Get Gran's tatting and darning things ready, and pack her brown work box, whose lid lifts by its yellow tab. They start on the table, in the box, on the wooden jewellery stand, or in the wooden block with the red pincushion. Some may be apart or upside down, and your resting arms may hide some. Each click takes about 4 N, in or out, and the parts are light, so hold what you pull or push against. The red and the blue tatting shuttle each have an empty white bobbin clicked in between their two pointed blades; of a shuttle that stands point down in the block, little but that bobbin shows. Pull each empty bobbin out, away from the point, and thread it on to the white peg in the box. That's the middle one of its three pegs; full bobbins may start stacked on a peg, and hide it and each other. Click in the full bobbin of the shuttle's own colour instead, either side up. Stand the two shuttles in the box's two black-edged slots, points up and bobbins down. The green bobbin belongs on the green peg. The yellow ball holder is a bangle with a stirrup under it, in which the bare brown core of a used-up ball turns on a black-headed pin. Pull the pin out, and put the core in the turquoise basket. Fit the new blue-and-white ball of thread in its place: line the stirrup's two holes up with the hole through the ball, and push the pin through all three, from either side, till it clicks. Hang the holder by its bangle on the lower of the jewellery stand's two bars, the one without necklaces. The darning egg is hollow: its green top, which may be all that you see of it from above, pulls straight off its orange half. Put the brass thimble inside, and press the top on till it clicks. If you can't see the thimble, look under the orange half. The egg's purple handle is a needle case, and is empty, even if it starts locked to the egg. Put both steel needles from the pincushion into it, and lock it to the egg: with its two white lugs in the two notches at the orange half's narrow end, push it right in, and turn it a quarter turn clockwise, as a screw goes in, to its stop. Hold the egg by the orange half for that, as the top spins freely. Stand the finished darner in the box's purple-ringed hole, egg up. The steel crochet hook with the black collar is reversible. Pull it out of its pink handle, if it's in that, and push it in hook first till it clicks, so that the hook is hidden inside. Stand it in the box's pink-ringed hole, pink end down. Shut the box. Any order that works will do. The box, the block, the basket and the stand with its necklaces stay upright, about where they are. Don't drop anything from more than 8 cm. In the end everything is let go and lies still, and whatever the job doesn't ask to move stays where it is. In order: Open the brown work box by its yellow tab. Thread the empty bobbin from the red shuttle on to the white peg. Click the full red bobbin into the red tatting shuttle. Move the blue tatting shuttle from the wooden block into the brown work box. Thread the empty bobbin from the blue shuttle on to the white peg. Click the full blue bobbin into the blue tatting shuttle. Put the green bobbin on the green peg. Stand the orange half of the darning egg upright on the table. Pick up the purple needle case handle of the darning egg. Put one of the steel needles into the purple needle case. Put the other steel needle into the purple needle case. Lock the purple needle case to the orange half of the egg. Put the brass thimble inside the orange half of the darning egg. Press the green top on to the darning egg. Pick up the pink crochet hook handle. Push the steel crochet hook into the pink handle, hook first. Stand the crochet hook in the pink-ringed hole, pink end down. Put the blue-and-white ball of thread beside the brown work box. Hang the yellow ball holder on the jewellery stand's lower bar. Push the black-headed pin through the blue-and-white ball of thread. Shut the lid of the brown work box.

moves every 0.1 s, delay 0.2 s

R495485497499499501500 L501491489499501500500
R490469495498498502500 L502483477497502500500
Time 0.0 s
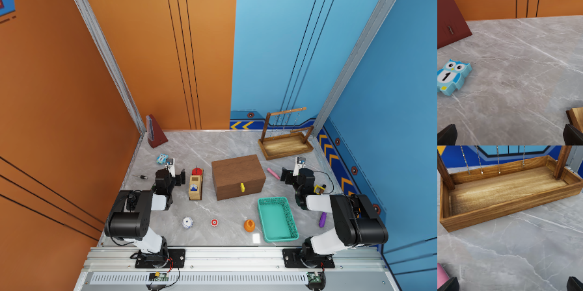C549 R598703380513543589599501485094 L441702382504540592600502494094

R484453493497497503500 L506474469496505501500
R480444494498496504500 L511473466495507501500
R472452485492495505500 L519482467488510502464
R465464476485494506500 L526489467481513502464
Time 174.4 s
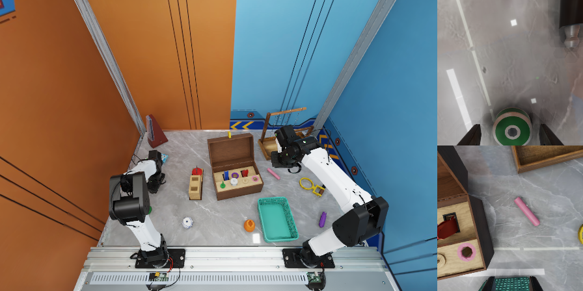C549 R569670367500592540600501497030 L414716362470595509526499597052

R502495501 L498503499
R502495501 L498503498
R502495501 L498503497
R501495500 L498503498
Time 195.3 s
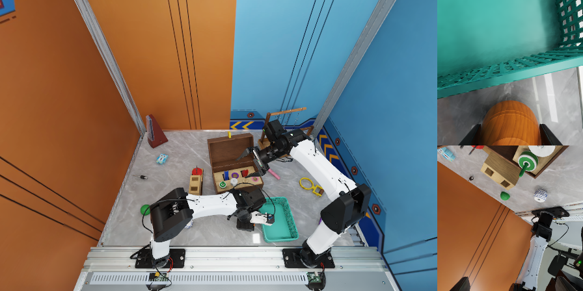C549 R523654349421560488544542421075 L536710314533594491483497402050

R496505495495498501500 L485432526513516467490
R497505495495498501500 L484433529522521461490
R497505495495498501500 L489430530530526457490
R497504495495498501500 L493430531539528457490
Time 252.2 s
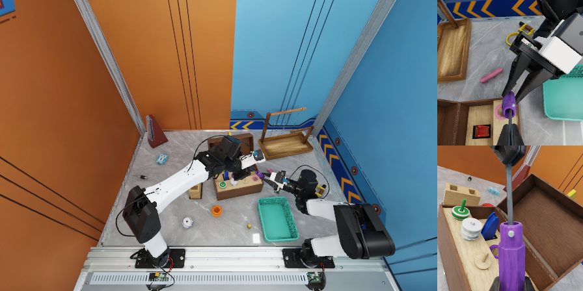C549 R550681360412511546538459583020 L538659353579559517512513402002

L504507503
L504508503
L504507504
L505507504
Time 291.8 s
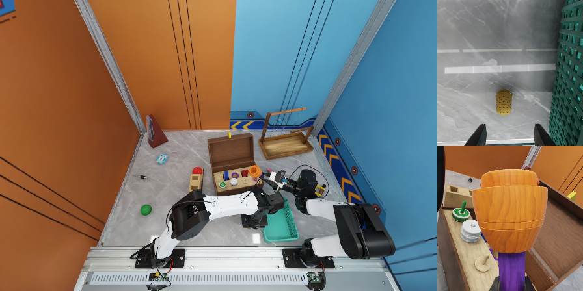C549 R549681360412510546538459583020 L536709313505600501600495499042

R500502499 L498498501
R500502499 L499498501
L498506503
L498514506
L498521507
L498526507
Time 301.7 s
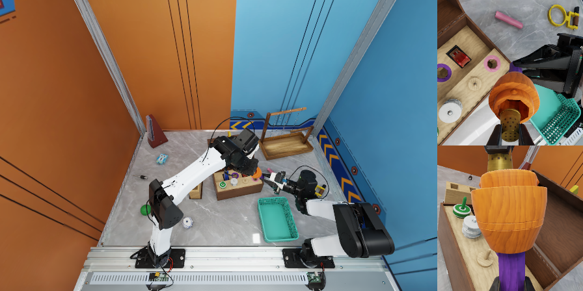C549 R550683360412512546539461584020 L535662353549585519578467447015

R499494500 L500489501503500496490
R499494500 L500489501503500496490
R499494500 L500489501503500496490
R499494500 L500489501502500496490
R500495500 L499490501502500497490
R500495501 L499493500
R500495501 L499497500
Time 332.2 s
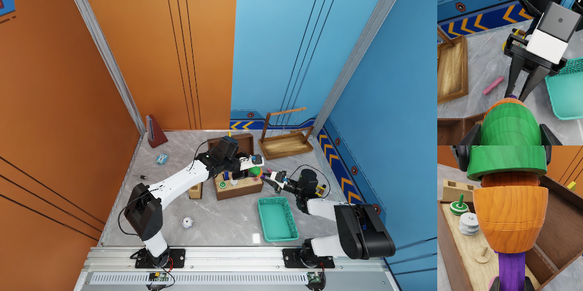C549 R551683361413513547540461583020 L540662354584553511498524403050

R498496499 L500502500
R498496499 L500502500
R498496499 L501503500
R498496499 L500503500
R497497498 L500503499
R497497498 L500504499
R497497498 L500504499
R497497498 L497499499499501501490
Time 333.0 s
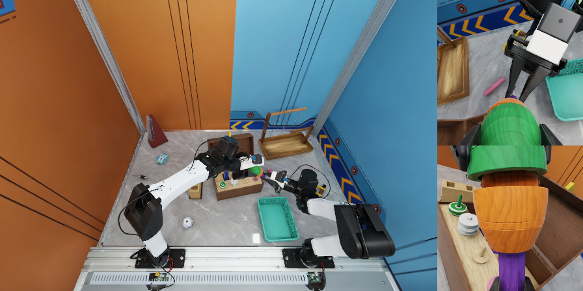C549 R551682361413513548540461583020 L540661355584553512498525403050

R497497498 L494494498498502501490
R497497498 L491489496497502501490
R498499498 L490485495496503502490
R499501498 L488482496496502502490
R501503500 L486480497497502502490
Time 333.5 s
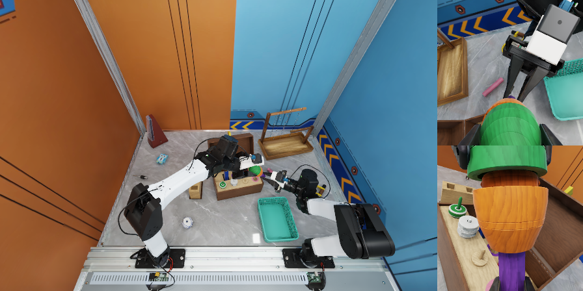C549 R551681361412511547539459583020 L539660354584553510496523403050

R503507502496503499490 L490484497
R505510505494505499490 L493489496
R506511506494506498490 L497492495
R506511506494506498490 L498491496
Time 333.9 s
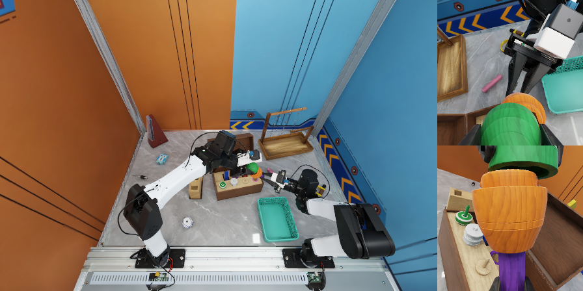C549 R549679359410508543535456583020 L536657354583556508496521402050

R506511507494506498490 L499489497
R506511507494506498490 L499489497500502498490
R507511507494507498490 L499488498500502497490
R507512506493507498490 L499488498501502497490
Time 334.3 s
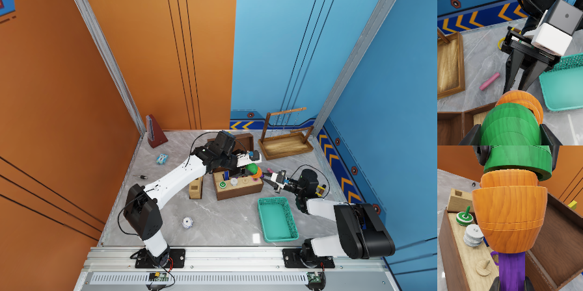C549 R549678359410508542535456583020 L536658354582557507495519402050

R507513506493507498490 L500488499501502497490
R507513506493507498490 L500488499501501497490
R507513506493507498490 L500488499
R507513506493507498490 L499489499
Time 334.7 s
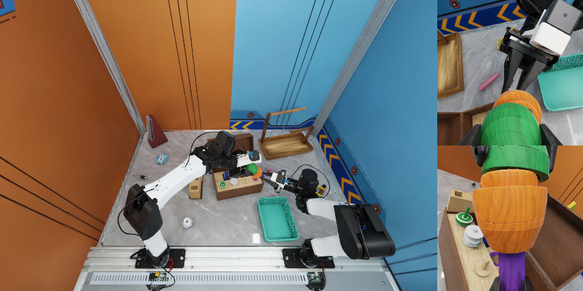C549 R549678359410508542535456582020 L536658353582556506495519402050

R507513506493507498490 L500488499501501498490
R507513506493507498490 L500488499502501498490
R507513506493507498490 L500488499501501498490
R506513506493506498490 L499489499501501498490
R506513505494505499490 L500488499501501498490
R504511503495504499490 L500488499501501497490
R504510503495503499490 L500488499501501497490
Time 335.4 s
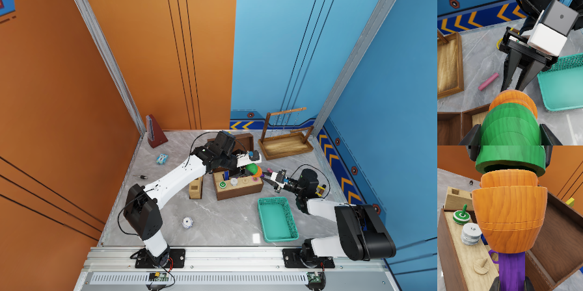C549 R549679360411509545537457582020 L536658353582556506495519402050

R504509502495503499490 L500488499501501498490
R503509502496502499490 L500488499502501498490
R503508502496502499490 L500488499502501498490
R503507502497502500490 L500488499501501497490
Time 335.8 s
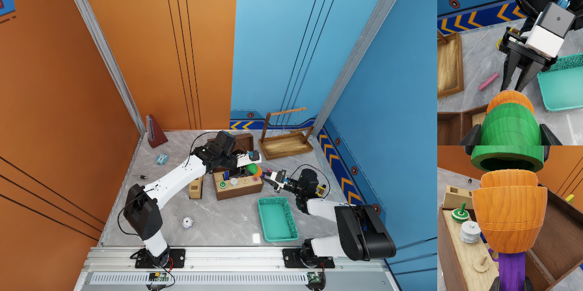C549 R550679360411510545538458582020 L536658353582557506495519402050

R503507502497502500490 L500488499501501497490
R503507502497502500490 L500488499501501498490
R502504501498501500490 L500488499502501498490
R500500500500500500490 L500488499502501497490
L500488499501501497490
L500488499501501497490
L500488499502501497490
L500488499502501498490
L500488499502501498490
L500488499502501497490
L500488499501501497490
L500488499501501497490
L500488499502501498490
L500488499502501498490
L500488499502501497490
L500488499501501497490
L500488499501501497490
L500488499502501498490
L500488499502501498490
L500488499502501497490
L500488499501501497490
L500488499501501497490
L500488499502501497490
L500488499502501498490
L500488499502501497490
L500488499501501497490
L500488499501501497490
L500488499502501498490
L500488499502501498490
L500488499502501497490
L500488499501501497490
L500488499501501498490
L500488499502501497490
L500488499502501497490
L500488499502501498490
L500488499502501498490
L500488499502501497490
L500488499501501497490
L500489499501501498490
L500488499502501497490
L500488499502501497490
L500488499501501498490
L500488499501501498490
L500488499502501497490
L500488499502501497490
L500488499502501497490
L500488499502501497490
L504494497504500497490
L509501495506498496490
L508502495506498496490
L505498496505498497490
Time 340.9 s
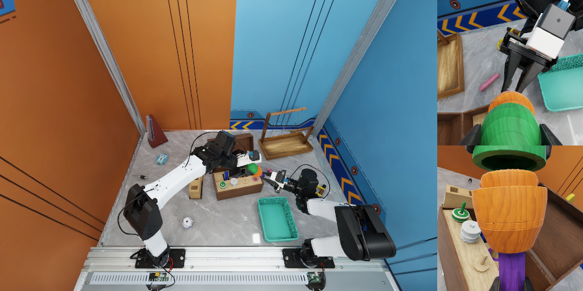C549 R550680360411510545538458583020 L536658354583556507495520402050

L502493498503498498490
L501494498
L499495498
L499495497
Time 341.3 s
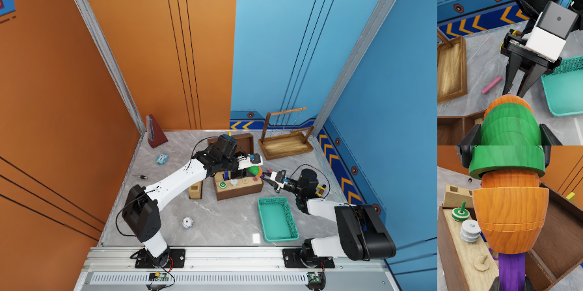C549 R550680360412510546538458583020 L538659353584554510496523403050

L499495497
L499495497
L499495497
L499495497
L499495497
L499495498
L499496499
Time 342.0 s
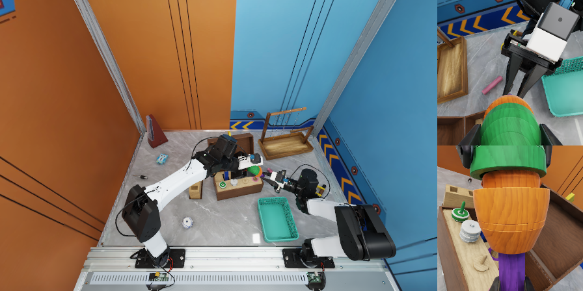C549 R550680360412510546538458582020 L538659353584554510497524403050

L499497500
L499497500
L499497500
L499497500
L499497500
L499497500
L499498500
hold
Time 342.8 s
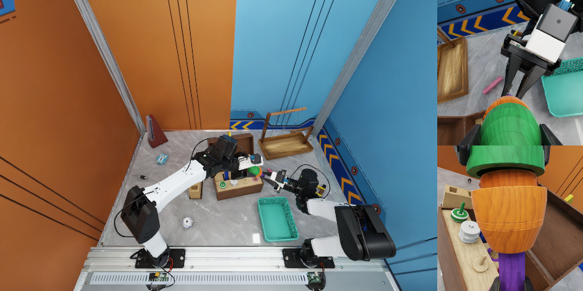C549 R550679361412510546538457582020 L538659353584554511498524403050

hold
hold
hold
L499496500
L498493499
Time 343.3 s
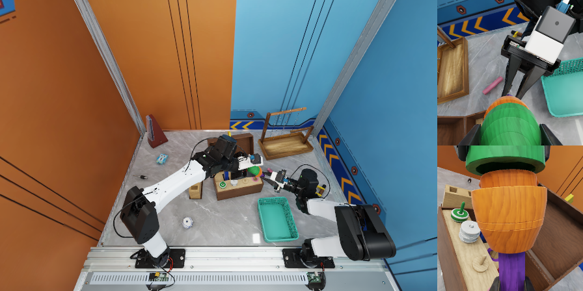C549 R550679361412510546538457582020 L538658352584553511498524403050

L499493499
L499493499
L499494499
L499495500
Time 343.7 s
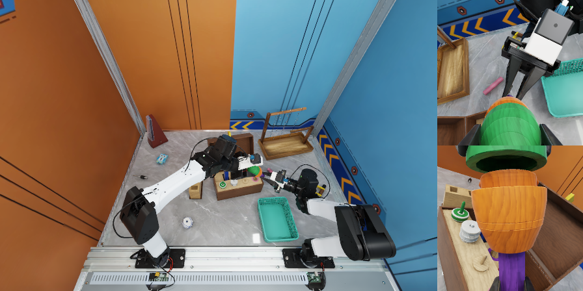C549 R550680360412510546538458582020 L538658352584553511498525403050

L499495500
L499495500
L499495499
L499495499
L500494499
L500494500
L500493500
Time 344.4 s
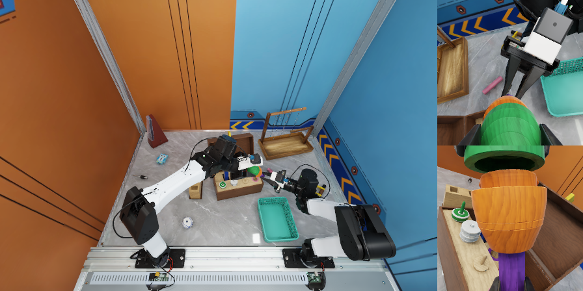C549 R550680360412510546538458582020 L537658352584553511498524403050

L500493500
L500493500
L500494500
L500494500
L501494500
L500495500
L500496500
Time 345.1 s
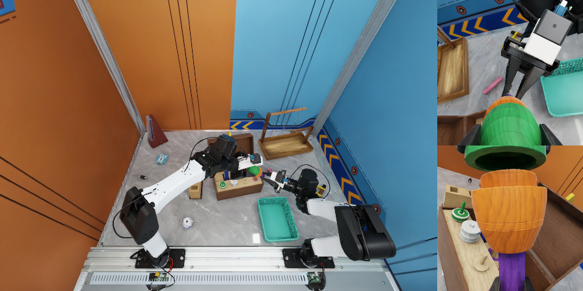C549 R550680360412510546538458582020 L537657352584553511498524403050

L500497500
L501497499
L500497500
L500497500
L500497500
L501497499
L500497500
L501500502
L501505504
L502505503
L502504502
L502504502
L502504502
L502505502
L502504502
L502504502
L502505502
L502505502
L502505502
L502505502
L502504502
L502505502
L502506501
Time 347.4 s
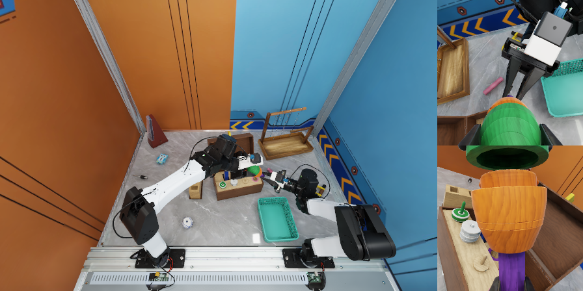C549 R550680360412510546538458582020 L537657352584553511498525403050

L501506501
L501507501
L501507500
L501507500
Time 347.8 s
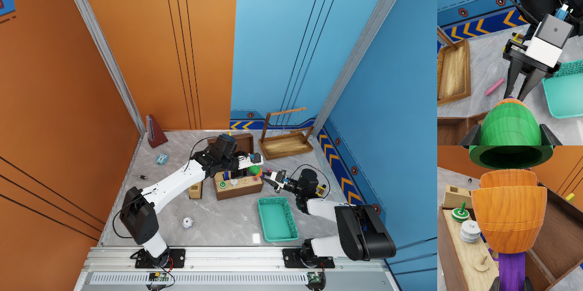C549 R550680360412510546538458582020 L538656352584552512498525403050

L501507500
L501507500
L501507500
L501507500
L501507500
L501507500
L501507500
L501506500
L501505500
L501504501
L501504500
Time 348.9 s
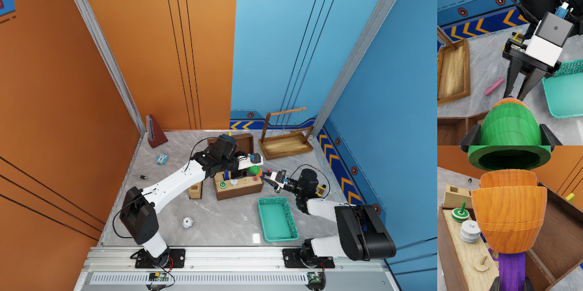C549 R550680360412510546538458582020 L538657352584553512498525403050

L503507500
L505509499
L505511499
L505511501
R500498499501499500490 L503511501499500501490
R499496498502499500490 L502512501498500502490
R496489496506497501490 L500522499496499505490
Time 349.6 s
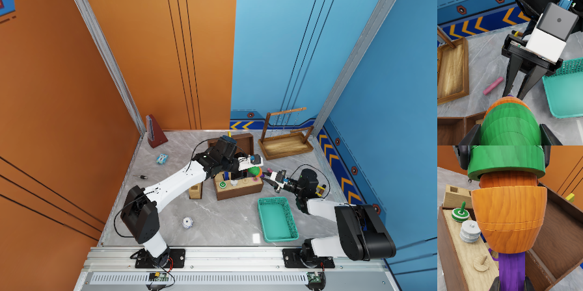C549 R550680360412510546538458582020 L538659353584553512498525403050

R494483494509494501490 L498532499494499508490
R492477491512492501490 L497540498492498511490
R490471489515490502490 L496548498491498513490
R490467489518490502490 L493551497490497514490
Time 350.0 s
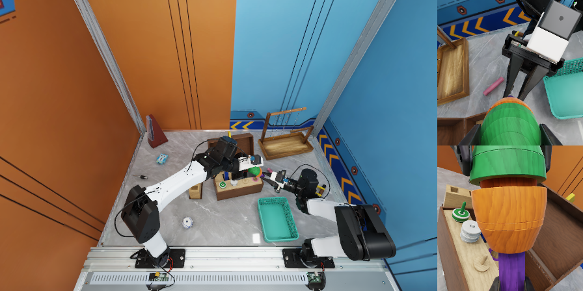C549 R550680360411510545537458583020 L539660353584553511497525403050

R488461487521488502490 L491557496489496516490
R488461487521488502490 L492556496489497516490
R488461487521488502490 L492556496489497516490
R489462488520489502490 L491554496489497515490
